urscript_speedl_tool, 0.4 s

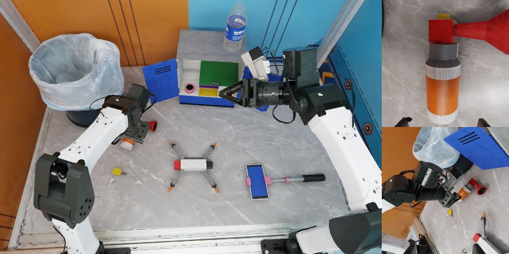R 96 527 374, -88 41 26, 48 75 45, 48. L -210 775 385, -21 95 22, 92 27 -28, 60. Camera 860, 0 88 47, 100 0 0

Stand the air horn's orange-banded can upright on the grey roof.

speedl(in_tool([-0.022, -0.012, 0.012, 0.09, -0.09, 0.11]), a=5) # right
rq_move(124) # right
speedl(in_tool([0.000, 0.000, 0.000, 0.00, 0.00, 0.00]), a=5) # left
rq_move(92) # left
